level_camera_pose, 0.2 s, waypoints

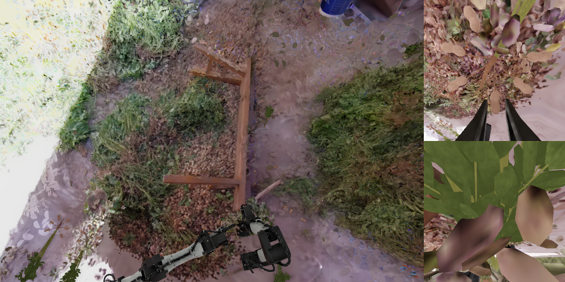R 144 1440 132, -42 91 -6, 15 0 -99, 31. L -29 1360 64, -4 99 16, 61 15 -78, 28. Camera 1520, 0 89 45, 100 0 0
R536860283458591494515500401031 L493840266496599516561515422028

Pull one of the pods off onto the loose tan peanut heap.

R536860283458591494515501401000 L493843268497598518564515424027
